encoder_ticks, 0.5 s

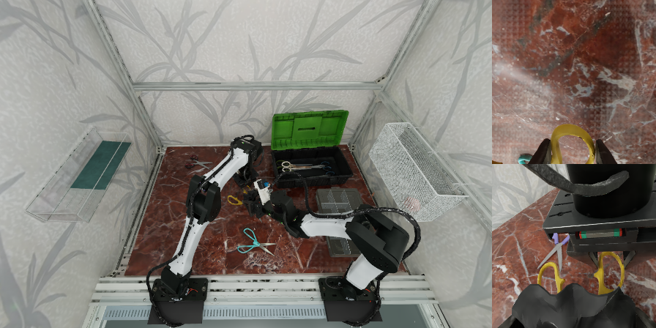R joints 48 97 42 33 3 15, 313 39 137, 65 66 -37, 63 -74 -22, 77. L joints -32 138 130 -83 0 -64, 396 65 92, -1 0 -100, 54 -84 -1, 32. Camera -111 52 879, 63 1 -77, 0 -100 -1
2598,3149,2522,2428,2081,2219,77,1688,3614,3532,1104,2048,1324,32

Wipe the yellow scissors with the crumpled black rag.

2588,3144,2486,2419,2080,2209,37,1688,3614,3529,1107,2047,1324,0
